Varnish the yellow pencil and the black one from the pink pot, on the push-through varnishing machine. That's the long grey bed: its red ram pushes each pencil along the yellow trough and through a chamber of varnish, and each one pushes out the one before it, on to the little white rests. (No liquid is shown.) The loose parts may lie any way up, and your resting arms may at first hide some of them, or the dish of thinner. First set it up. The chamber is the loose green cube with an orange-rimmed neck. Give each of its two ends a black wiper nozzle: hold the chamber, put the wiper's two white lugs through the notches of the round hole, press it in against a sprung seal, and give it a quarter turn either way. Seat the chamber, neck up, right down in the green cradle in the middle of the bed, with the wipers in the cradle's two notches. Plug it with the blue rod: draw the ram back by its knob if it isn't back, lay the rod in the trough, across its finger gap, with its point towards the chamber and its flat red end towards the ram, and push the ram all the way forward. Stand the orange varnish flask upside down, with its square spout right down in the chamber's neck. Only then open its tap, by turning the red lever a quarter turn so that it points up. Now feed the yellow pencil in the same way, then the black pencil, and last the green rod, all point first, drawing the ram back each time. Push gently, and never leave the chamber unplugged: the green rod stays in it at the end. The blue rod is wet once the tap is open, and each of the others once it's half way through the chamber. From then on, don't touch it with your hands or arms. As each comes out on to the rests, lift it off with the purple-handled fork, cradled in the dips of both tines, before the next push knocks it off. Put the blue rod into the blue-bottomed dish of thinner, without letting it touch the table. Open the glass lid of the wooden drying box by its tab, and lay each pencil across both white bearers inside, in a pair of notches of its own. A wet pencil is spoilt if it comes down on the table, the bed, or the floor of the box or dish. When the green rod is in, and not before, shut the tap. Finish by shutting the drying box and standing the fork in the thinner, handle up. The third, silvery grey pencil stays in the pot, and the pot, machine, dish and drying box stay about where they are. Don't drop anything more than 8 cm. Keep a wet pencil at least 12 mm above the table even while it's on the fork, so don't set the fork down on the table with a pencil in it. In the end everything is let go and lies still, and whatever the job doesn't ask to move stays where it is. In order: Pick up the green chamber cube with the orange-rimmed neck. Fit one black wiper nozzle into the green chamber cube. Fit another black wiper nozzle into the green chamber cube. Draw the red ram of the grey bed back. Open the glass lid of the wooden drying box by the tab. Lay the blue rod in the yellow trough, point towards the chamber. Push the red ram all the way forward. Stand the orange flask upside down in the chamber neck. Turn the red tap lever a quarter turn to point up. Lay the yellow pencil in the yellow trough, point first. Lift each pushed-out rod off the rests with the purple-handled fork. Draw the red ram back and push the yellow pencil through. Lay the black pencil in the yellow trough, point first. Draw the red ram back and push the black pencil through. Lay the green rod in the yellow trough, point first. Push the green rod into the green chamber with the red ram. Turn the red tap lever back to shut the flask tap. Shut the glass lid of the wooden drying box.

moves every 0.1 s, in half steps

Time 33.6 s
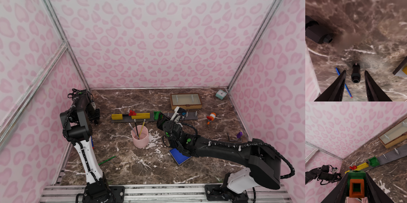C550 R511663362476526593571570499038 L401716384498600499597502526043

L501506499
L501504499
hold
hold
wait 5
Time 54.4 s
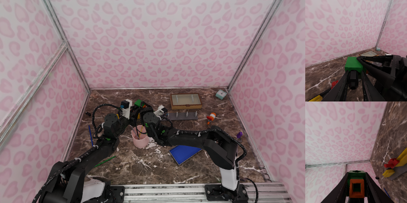C550 R483661378470510595497599489038 L478659373551509585586493449031

R504502504 L499510499
R504502504 L496510499
R507502510 L492510494
R508504514 L489510489
R517504528 L482506473
R524506541 L472506458
R535506552 L468518448492498503500
R544508561500506497490 L472538443486500503500
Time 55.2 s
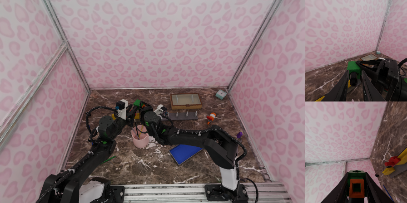C550 R482662379465510593497599488038 L474652369550502587586495450031

R545508557500510497490 L480558458479502504500
R537508545501510499490 L486568469477502506500
R530508533501508499490 L492568480477502506500
R527506527501510499490 L496566484477502506500
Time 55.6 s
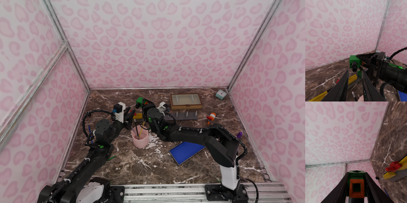C550 R485662384466510593497599488038 L472652365550502586586495450031

R527506527501510499490 L496560487479502504500
R527506527501512499490 L496556487482502504500
R527506527501512499490 L496554487482500504500
R530506527501512499490 L496552487482500504500
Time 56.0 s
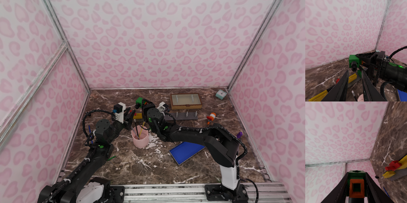C550 R485662383464511593497599488038 L472653365551503586586495449031

R530506527501512499490 L496552487482500504500
R530506527501512499490 L496552487482500504500
R528506525501512499490 L496552490483500503500
R530506527501514499490 L496552490484500504500
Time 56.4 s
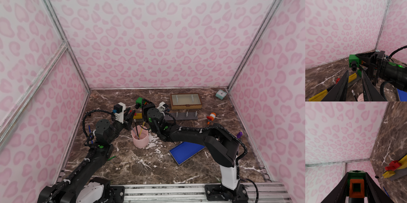C550 R485662384464511593497599488038 L472653364551503586586494450031

R527504524501512499490 L496550490484500504500
R521504518501510499490 L496552490484500504500
R513504513501508499490 L496552490484500504500
R511504511501508499490 L496550490484500504500
R511504511501508499490 L496550490484500504500
R511504511501508499490 L497552489483500503500
R511504511501508499490 L496550490483500503500
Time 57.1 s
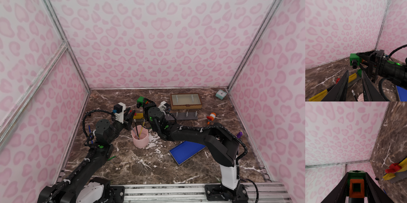C550 R487662385466511593498599488038 L472653364551503586586495450031

R511504511501508499490 L496550490483500503500
R510504510501506499490 L496550490483500503500
R508504508 L496550490483500503500
R504504507 L496550490483500503500
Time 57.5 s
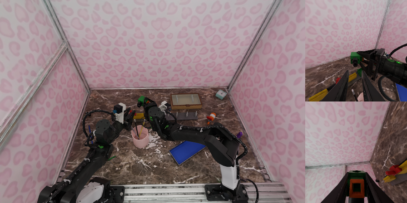C550 R488662386468510594498599489038 L472655364551505586586494450031

R501506504 L496546490484500504500
R500506503 L499532493489500503500
R500506503 L499514496
R500506503 L500506497
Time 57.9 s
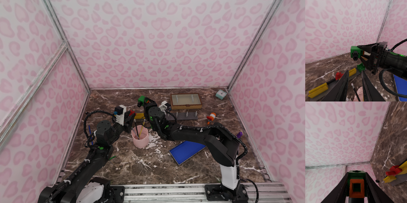C550 R488662386469510594498599489038 L472659363550510586586492450031

R500506503 L500504497
R500506503 L500504497
R500506503
R500506503 L484512510492490500512
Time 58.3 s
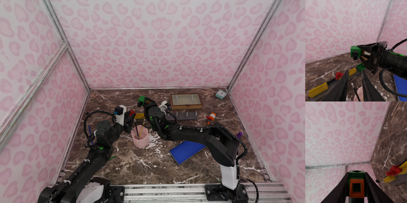C550 R488662386469510594498599489038 L472659363550511586586492450034

R500506503 L469518523483480497512
R500506503 L431534547466454494507
L398542568455434491500
L364548579448414490500
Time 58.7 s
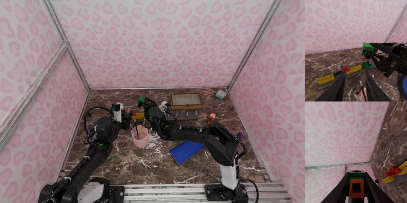C550 R488663386469510595498599489038 L463663370534523591594485469043

L343560575445402490500
L334570564449398494500
L330576554453396496500
L330580545462396501500
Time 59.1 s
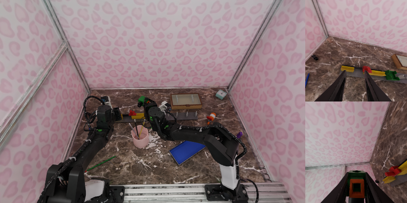C550 R488663386469510595498599489038 L439673382491546588596480520043

L330576542470398504500
L336578539479402510500
L340578538487404513500
L349586535493410516500
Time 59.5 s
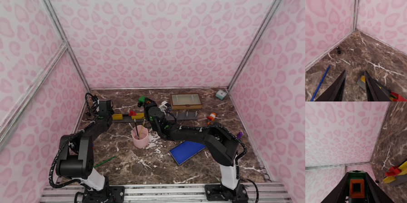C550 R488663386469510595498599489038 L415689391452557567577490563043

L356592534499414518500
L378590525501428521500
L398586520503440520500
L429558511506458517500
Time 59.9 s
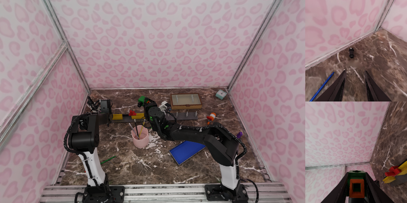C550 R488663386469510595498599489038 L398707395430556545554500584043

L450536507506470514500
L469510503506480511500
L479500504506486508500
L484498501504488507500
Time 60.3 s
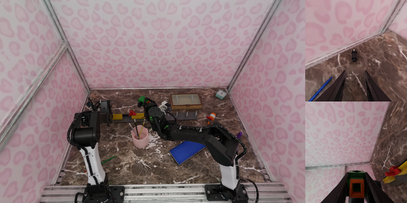C550 R488663386469510595498599489038 L394710396426553541548499588043

L487502499503490506500
L489504497500490506500
L489506497500492506500
L489506497500492506500
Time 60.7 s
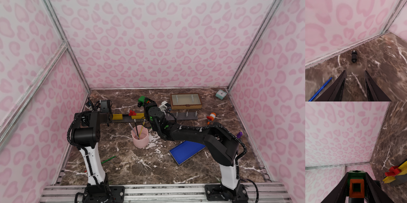C550 R488663386469510595498599489038 L394709396425552541547498588043

L489506497499492504500
L490508496497492506500
L490508496497492506500
L490508496497492506500
L490508496497492506500
L490508496497492506500
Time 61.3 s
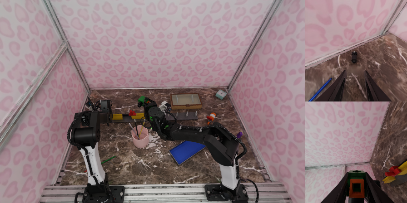C550 R488663386469510595498599489038 L394709396424552540546498589043

L493508496497494503500
L493506496497494503500
L493506496497496503500
L494506494497496503500
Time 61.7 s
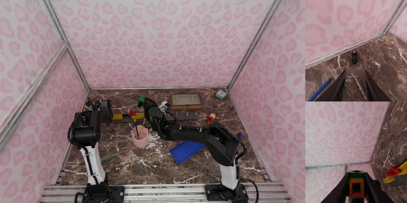C550 R488663386469510595498599489038 L393709396424551540546498589043

L494508494497496503500
L494508494497496503500
L494508494497496503500
L494508494497496503500
L494508494497496503500
L494506494497496503500
L496502496
hold
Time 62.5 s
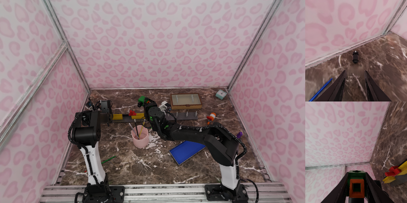C550 R488663386469510595498599489038 L393710396423551538545500589043

hold
hold
L492504503
L486508506
L473514513
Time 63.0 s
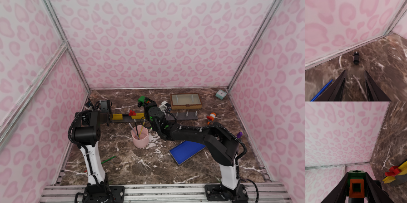C550 R488663386469510595498599489038 L391711396422551537543500590043

L467520518
L465520524
L469520528503506500500
L477516528503508500500
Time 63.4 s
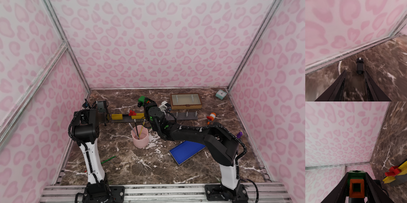C550 R488663386469510595498599489038 L384715397421550535540501591043

L484512527501510499500
L493506524501510499500
L499502521501508499500
L503502517503508497500
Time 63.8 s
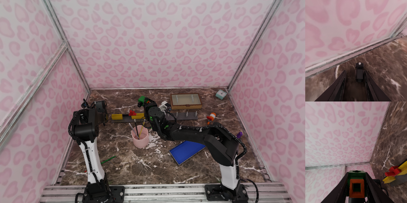C550 R488663386469510595498599489038 L382716399421550535541501591043

L506504514501508499500
L506504511500508497500
L506504511500508497500
L506504508500506497500
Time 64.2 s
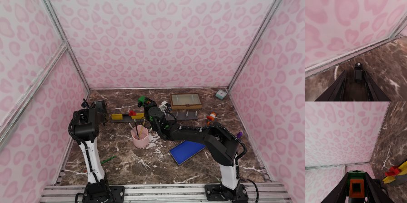C550 R488663386469510595498599489038 L382716399421550536541500591043

L506504508500506497500
L506504508500506497500
L506504508500506497500
L506504508500506497500
L506504508500506497500
L506504508500506497500
L504502507
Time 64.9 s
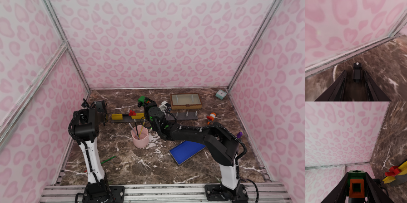C550 R488663386469510595498599489038 L383716400422551537543500590043

L503500506
L501500504
hold
hold
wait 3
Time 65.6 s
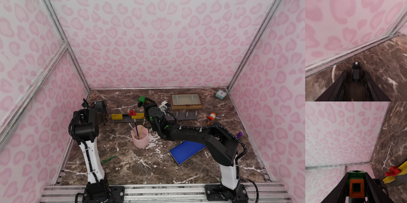C550 R488663386469510595498599489038 L383717400423551538544499590043

hold
hold
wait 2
R500492503508496492490 L500500500500500500464
R500486506516490482490 L500500500500500500464
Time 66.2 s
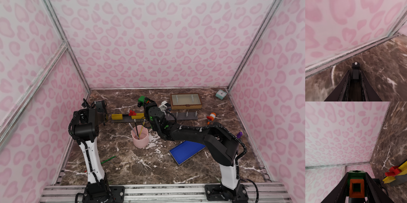C550 R488662387468509594499599490038 L383716400423551538544499590021

R504472510534482460490 L500500500500500500482
R511466511551476441490 L500500500500500500490
R523460509565476424490 L500498500500500500490
R528450506575476417490 L500498500500500500490
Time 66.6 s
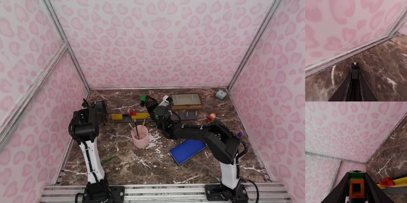C550 R491662390461501592527596510038 L383717400423551538544499590017

R530440496581478414490 L500490500
R531430489585482415490 L500482500
R530426479588484415490 L514466497499504490490
R527424473591484418490 L528452494499506482490
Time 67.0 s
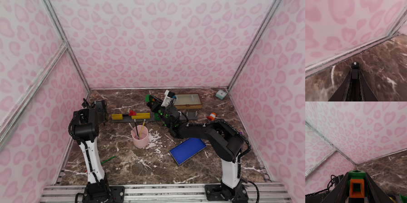C550 R497660392450491586561567542038 L383716400424553538545500589017

R521432465592484419490 L571444477499514456490
R518440459591482421490 L608436466501516434490
R510450448592480422490 L643432442501514414490
R501456439592476425490 L671448417497514401490
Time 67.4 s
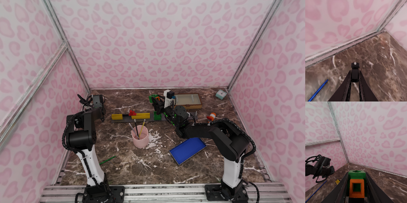C550 R501657389437484576573518566038 L396704398445569546549482585017

R494464426593468429490 L680460394490510397490
R489472415593462432490 L678464379485506397490
R486482401593452438490 L671456377483502401490
R482490388593444444490 L668446374483498404490
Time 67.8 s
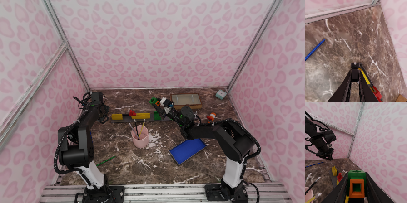C550 R500657380418483554557467575038 L419695386484586548540461583017

R485498374591436452490 L663436374485498408490
R489506364585430458490 L660428374485498408490
R496508374571436469490 L654420380486500412490
R504506388558442479490 L650414384486502412490
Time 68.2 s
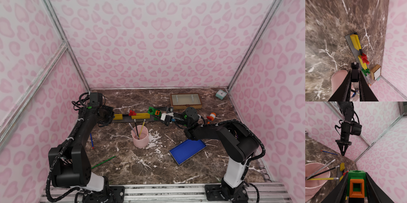C550 R498660364403487520523431569038 L440681373520585548522448582017

R507506419538458487490 L649406391492508415490
R509504443524472490490 L646400397496514417490
R507498465514484494490 L647392410507526422490
R507494476508492497490 L647386421517536426490
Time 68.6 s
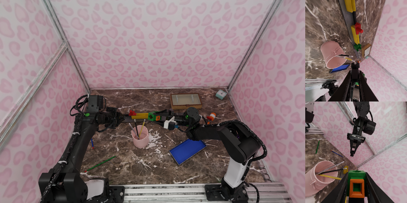C550 R499661357401490504510422561038 L461665361553569549508438578017

R507494484 L647400429526546438490
R507496490 L643412436534552446490
R506496492 L622446446528546460490
R507494493 L600468459523538469490
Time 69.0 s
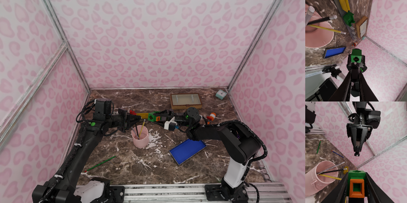C550 R499661356401490502509421560038 L482655353577549541510427567017

R507494493 L572488479514524480490
R507494493 L555498493511516486490
R506494492 L540502503507508490490
R506494492 L533510507503506492490
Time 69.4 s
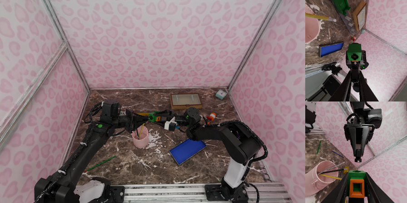C550 R499661356401490502509421560038 L490656353583542537512423562017

R506494494 L523508503500502494490
R503498497 L517504500
R503500497 L510502496
R503500497 L507504493
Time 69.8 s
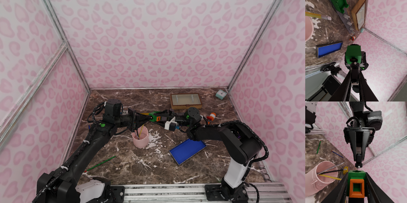C550 R499660356401490502509421560038 L492656354584541537511422562017

R503500497 L504506493
R503500497 L504506490
R503500497 L504506490
R503500497 L504506490
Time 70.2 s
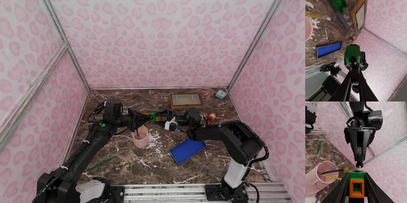C550 R499660355400490503509421560038 L492656354584540537510422561017

L504506490
L504506490
L504506490
L503504492
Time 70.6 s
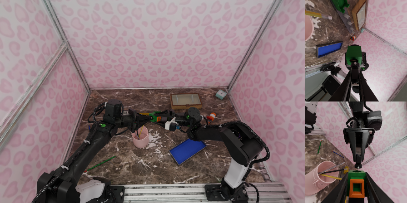C550 R500660355400491503509421561038 L492657354584541536511423562017

L501500493
L501496496
L500494497
L500494497
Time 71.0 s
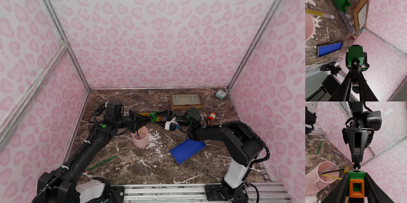C550 R500660355400491503509421561038 L493658353584541536510423563017

L499494496
L499494496
L499494496
L499494496
L499492496
L500492497
L499494499
hold
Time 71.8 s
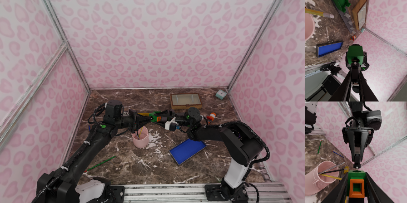C550 R500660355400491503509421561038 L493657353584541536510423563017

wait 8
L501502501
L503504503
L506506506
L508510508
L508514508
L510518510499498501490
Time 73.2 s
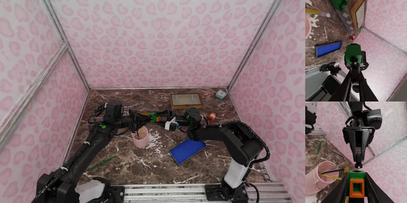C550 R500660355400491503509421561038 L493656353584539537510421561017

L510520510
L508520508
L506518508
L503516508
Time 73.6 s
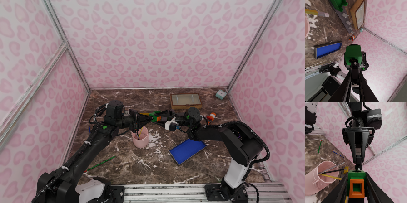C550 R500660355400491503509421561038 L494657354584539538510421560017

L504516507
L503516506
L503516506
L503516506
L503516506
L503516506
L504514504
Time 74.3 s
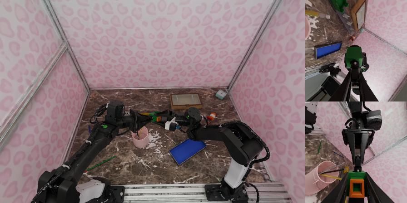C550 R500660355400491503509421561038 L494658354584540538510422562017

L503510503
L501504501
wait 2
R499498496 L500504500
R499496493501498501490 L500506500
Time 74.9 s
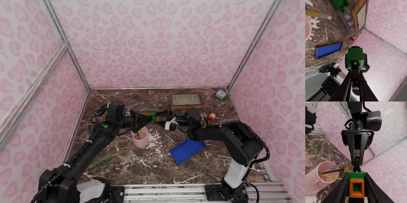C550 R500660355400491503509421561038 L494659355583540537510422562017

R494490486504494501490 L506506494497504500490
R492484480506492503490 L510506490496506499490
R489482480507492504490 L514502486497510497490
R486480480507492504490 L517500480496514496490
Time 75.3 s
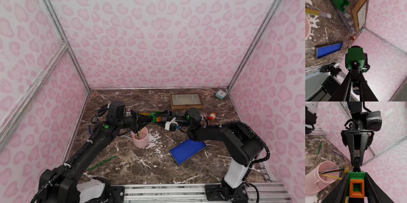C550 R499660355400491502508421561038 L495659354584540536511422562017

R487482482507492504490 L516500482496512496490
R489484486506494503490 L514498480496512496490
R487484487506494503490 L513498482496512496490
R487484487506496503490 L513498482496512496490
R487484487504494504490 L514498480496512496490
R487484487504494504490 L514498480496512496490
R487484487504494504490 L514498480496512496490
R487484487504494504490 L513498482496512496490
R487484487504494504490 L513498482496512496490
R487484487504494504490 L513498482496512496490
R487484487504496504490 L513498482496512496490
R487484487504496504490 L513498482496512496490
R489482483506494503490 L513500484496512496490
R487480479507492504490 L510502487496512493490
R486474472511488506490 L508508492494514492490
